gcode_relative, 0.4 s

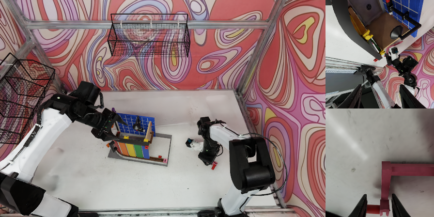R 247 -282 30, -11 -11 -99, 82 -58 -3, 33. L 268 101 270, 6 -63 -77, 73 -50 47, 54. Camera -120 -59 872, 64 -1 -77, -1 -100 0

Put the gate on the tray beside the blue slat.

T1 G91 G1 X-0.8 Y-0.8 Z-10.9 A-0.4 B0.1 C0.1 S34.6
T2 G91 G1 X0.0 Y0.0 Z0.0 A0.0 B0.0 C0.0 S53.9
